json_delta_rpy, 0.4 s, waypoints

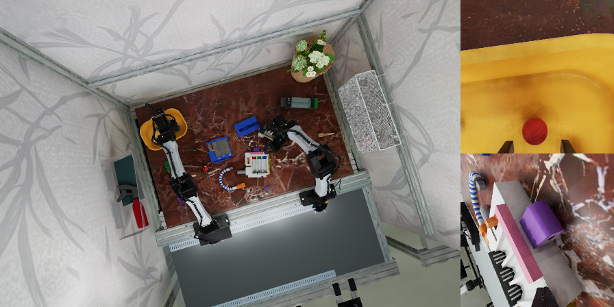R 304 -94 39, -36 69 -63, 28 -56 -78, 0. L 598 383 37, 45 6 -89, 13 -99 0, 35. Camera 285 116 1378, 5 -1 -100, -27 -96 0

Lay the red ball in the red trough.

{"right": {"position": {"x": 2.3, "y": -0.9, "z": -1.8}, "rotation": {"roll": -0.8, "pitch": -0.8, "yaw": 0.4}}, "left": {"position": {"x": 8.1, "y": 2.7, "z": -15.6}, "rotation": {"roll": 0.3, "pitch": -0.3, "yaw": -0.2}, "grip": 0.39}}
